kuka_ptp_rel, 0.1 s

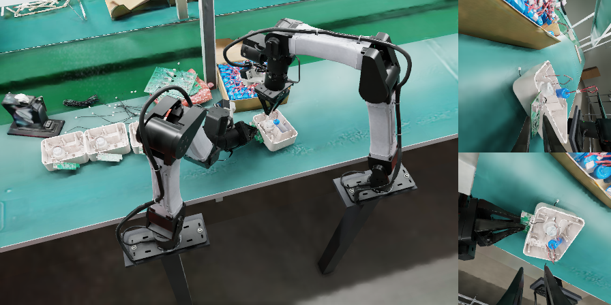R joints 41 111 100 -81 -6 10, 255 -56 139, -9 8 -99, 52 -84 -11, 23. L joints -42 101 27 47 22 -48, 254 -6 51, 37 -83 -43, -32 -54 78, 13. Camera -443 269 1004, 55 -16 -82, -27 -96 0

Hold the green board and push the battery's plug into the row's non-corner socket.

R: GRIP(21.7)
L: GRIP(19.7)
